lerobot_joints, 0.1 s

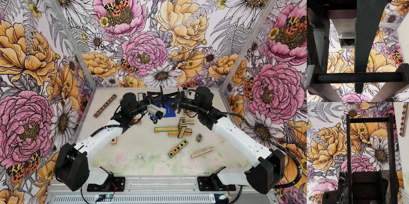R joints 29 77 68 1 -36 90, 322 -12 359, 42 90 -12, -12 -8 -99, 27. L joints -31 80 60 19 27 83, 345 9 339, 53 -85 -1, -12 -6 -99, 47. Camera -124 54 866, 64 -1 -77, -1 -100 1
{"right_j1.pos": 29.2, "right_j2.pos": 77.3, "right_j3.pos": 68.5, "right_j4.pos": 0.6, "right_j5.pos": -35.7, "right_j6.pos": 89.7, "right_grip.pos": 30, "left_j1.pos": -31.0, "left_j2.pos": 80.1, "left_j3.pos": 59.6, "left_j4.pos": 19.2, "left_j5.pos": 26.8, "left_j6.pos": 83.5, "left_grip.pos": 51}

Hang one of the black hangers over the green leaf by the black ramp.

{"right_j1.pos": 26.2, "right_j2.pos": 73.1, "right_j3.pos": 66.7, "right_j4.pos": -1.8, "right_j5.pos": -38.3, "right_j6.pos": 89.0, "right_grip.pos": 29, "left_j1.pos": -31.1, "left_j2.pos": 80.7, "left_j3.pos": 59.5, "left_j4.pos": 19.4, "left_j5.pos": 27.0, "left_j6.pos": 83.3, "left_grip.pos": 2}
